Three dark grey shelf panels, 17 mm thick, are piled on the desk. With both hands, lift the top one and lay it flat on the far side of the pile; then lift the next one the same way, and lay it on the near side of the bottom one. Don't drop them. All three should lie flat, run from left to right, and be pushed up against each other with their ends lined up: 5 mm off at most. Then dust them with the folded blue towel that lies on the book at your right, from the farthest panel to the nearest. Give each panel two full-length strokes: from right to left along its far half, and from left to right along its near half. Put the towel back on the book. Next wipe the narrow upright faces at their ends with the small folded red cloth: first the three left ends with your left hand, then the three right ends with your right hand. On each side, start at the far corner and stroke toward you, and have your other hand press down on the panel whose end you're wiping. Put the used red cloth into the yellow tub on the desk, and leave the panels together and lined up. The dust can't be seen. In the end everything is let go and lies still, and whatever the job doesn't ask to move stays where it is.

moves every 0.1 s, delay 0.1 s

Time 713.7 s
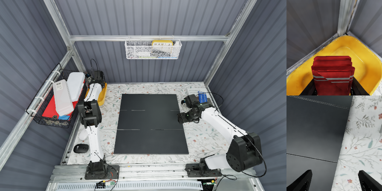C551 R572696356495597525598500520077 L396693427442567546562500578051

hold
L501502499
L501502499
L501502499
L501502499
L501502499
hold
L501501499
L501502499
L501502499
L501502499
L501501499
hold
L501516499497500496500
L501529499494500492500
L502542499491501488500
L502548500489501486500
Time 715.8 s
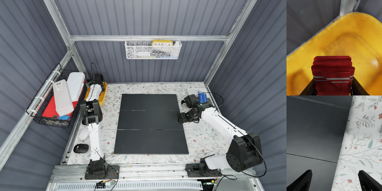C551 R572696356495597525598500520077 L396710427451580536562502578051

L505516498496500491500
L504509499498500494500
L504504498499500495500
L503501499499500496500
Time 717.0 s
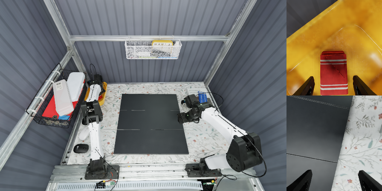C551 R572696356495597525598500520077 L397715427459585533562500578065

L499460500509500511500
L498445502511500514500
L500435506514500517500
L503428508516501518500
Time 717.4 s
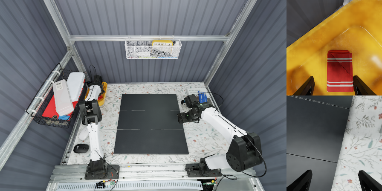C551 R572696356495597525598500520077 L396712424454582534561501579065

L511436504514501515500
L515446501512500513500
L516457499509499510500
L510468499507499508500
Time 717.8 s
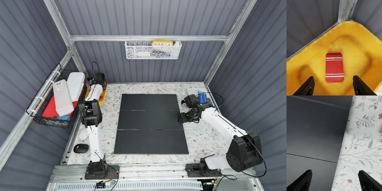C551 R572696356495597525598500520077 L401700424447573542562501578065

L508473499506499506500
L507474497506498505500
L508473497506498504500
L510471498507498504500
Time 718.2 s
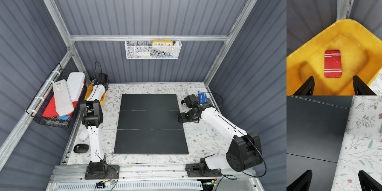C551 R572696356495597525598500520077 L404699423445572542563503578065

L510471498507499504500
L509472497507499504500
L508473497507498504500
L506473499507498503500
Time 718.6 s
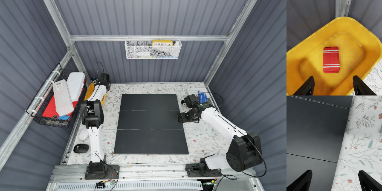C551 R572696356495597525598500520077 L407699422445572542563503578065

L504473500507498503500
L502474500506499503500
L500474500506499504500
L500474500506499504500
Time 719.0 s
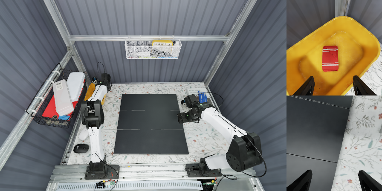C551 R572696356495597525598500520077 L408698422445571543563502578066

L500475500506499504500
L501477502505499503500
L500484502504499502500
L500494501
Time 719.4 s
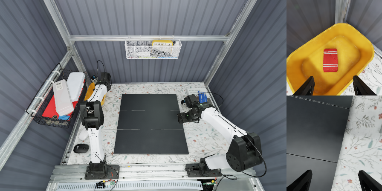C551 R572696356495597525598500520077 L409692422443568545562500578066

hold
hold
hold
hold
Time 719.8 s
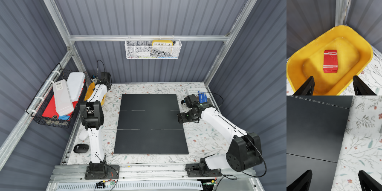C551 R572696356495597525598500520077 L408691422442567546562500579066

hold
hold
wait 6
L500502500
L500502500
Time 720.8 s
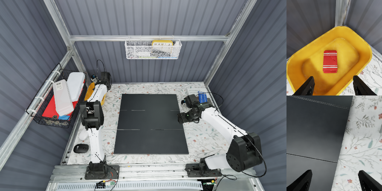C551 R572696356495597525598500520077 L408691422442567546561500579066

done
